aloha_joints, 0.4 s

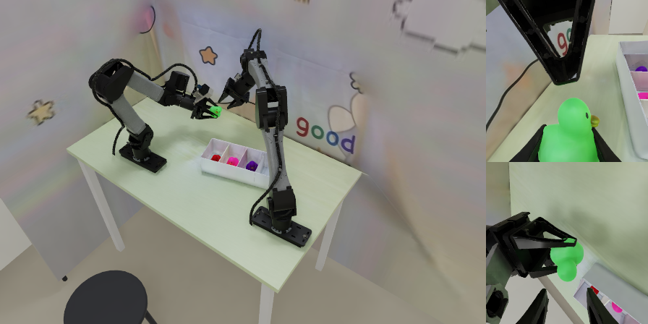R joints 43 132 133 -78 -38 21, 280 100 185, -30 56 -77, 34 -69 -64, 42. L joints -8 71 22 16 51 36, 271 141 132, 42 -84 -35, -91 -39 -15, 43. Camera -690 -594 1057, 60 38 -71, 53 -85 0
[-0.137, 1.243, 0.384, 0.279, 0.882, 0.630, 0.46, 0.756, 2.304, 2.317, -1.367, -0.669, 0.365, 0.45]

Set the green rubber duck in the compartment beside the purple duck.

[-0.136, 1.245, 0.384, 0.279, 0.883, 0.630, 0.43, 0.775, 2.252, 2.146, -1.194, -0.668, 0.421, 0.45]
